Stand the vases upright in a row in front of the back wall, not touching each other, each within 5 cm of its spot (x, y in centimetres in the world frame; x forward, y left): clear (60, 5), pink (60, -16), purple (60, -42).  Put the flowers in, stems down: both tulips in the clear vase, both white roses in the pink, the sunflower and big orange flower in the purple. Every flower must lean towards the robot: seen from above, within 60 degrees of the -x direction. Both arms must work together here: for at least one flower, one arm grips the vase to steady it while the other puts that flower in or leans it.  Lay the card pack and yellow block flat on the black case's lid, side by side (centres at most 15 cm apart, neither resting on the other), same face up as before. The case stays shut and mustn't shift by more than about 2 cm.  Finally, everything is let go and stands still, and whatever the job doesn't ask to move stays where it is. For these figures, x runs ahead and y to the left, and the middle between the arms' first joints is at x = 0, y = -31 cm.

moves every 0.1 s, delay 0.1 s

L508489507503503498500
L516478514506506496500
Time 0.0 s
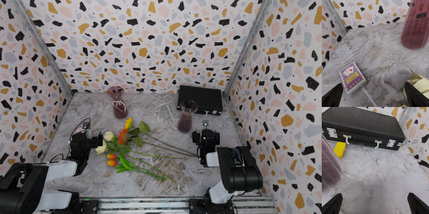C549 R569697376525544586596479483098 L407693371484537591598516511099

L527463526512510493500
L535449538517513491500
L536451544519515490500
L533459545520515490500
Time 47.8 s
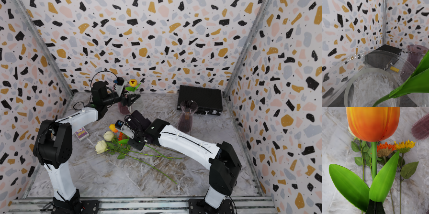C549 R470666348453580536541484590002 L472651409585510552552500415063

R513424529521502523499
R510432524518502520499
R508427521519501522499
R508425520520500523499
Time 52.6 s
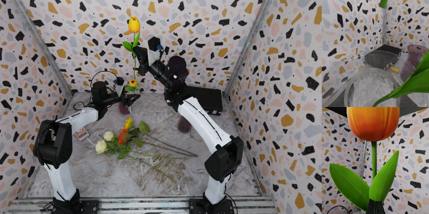C549 R477573388427463558566484574002 L472651409585510552552500415063

R498505502
R498505503
R498505503
R498505503
R498505502
R498505502
R499505503
R499505503
R498505502
R498504502
R497518504
R496532507
R495543508
R497536504503500502499
R500518499506500504499
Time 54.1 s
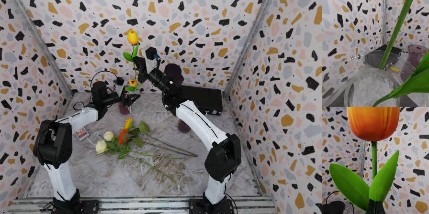C549 R474588392426470560565487575002 L472651409585510552552500415063

R501514498508500505499
R500517499508500505499
R499518500506500504499
R497525503505501503499
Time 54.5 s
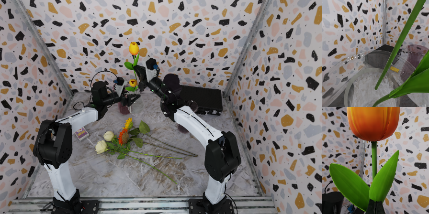C549 R474598393426468559566486574002 L472651409585510552552500415063

R496529505505501503499
R496528504505500503499
R495530504504500503499
R495527503505500503499
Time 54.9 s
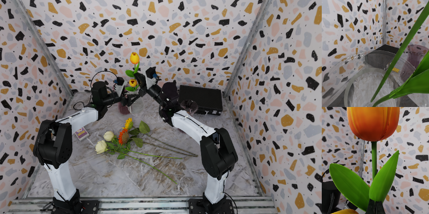C549 R473609395426468560566486574002 L472651409585510552552500415063

R496521501505500503499
R496518500505500503499
R496515499504500503499
R497512499504500503499
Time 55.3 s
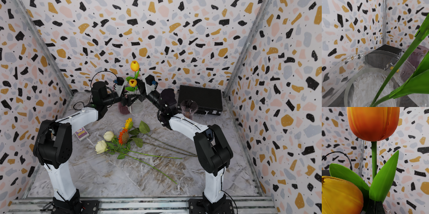C549 R472618396427468560566486574002 L472651409585510552552500415063

R497507499504500502499
R498506499503500502499
R498506499503500502499
R497509499
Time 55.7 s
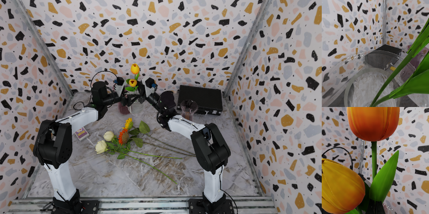C549 R472621397427466559566486574002 L472651409585510552552500415063

R497512500
R497513501
R497511500
R497507499
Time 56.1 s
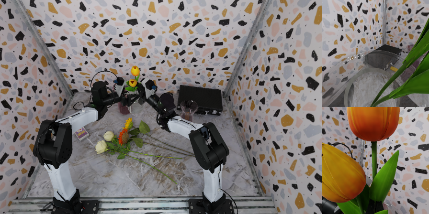C549 R472624397427465559566486573002 L472651409585510552552500415063

R497504499
R498502499502500501527
R497502499502500501527
R497503499501500500518
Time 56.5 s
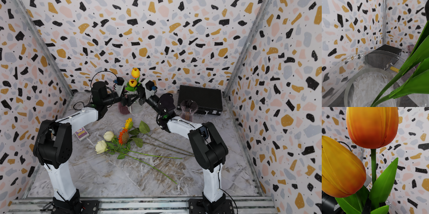C549 R472625397427465559566485573019 L472651409585510552552500415063

R497503499
R497503499
R499502500
hold
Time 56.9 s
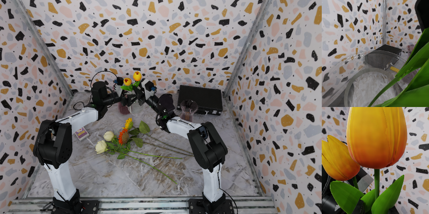C549 R471625397427464558566485573028 L472651409585510552552500415063

hold
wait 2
R512501491
R523501482
R533498473 L492498495499499499490
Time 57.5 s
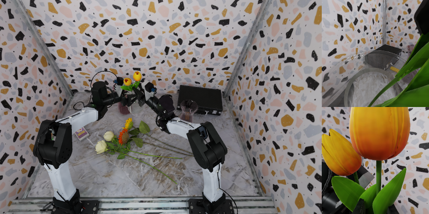C549 R472629396427467559566485574028 L472651409585510552552500415063

R540478467505499503500 L484497490
R538465469508499505500 L482496486498499498490
R538472471505502505500 L476488483499499497490
R537487473501505503500 L473481481500499496490
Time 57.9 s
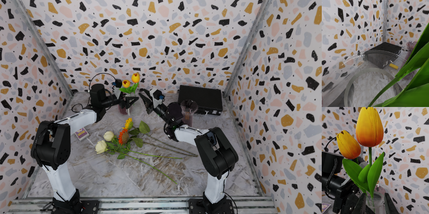C549 R482631389428469562568486572028 L468654407584512553554497416063

R538498475497507501500 L472479479500500496490
R540503481496510502500 L472481479500501496490
R540506486496511502500 L472485480499501496490
R540513488495512501500 L471490480498501496490
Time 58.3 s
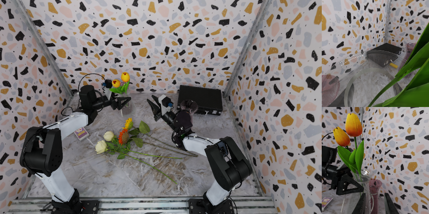C549 R492635381431472567572488568028 L459650402583510556556494417063

R530507493497509502500 L481494484498501497490
R530505491498510502540 L480496487498501497490
R531505489498510502540 L478497489498500498490
R537511484497512502540 L472498489498500498490
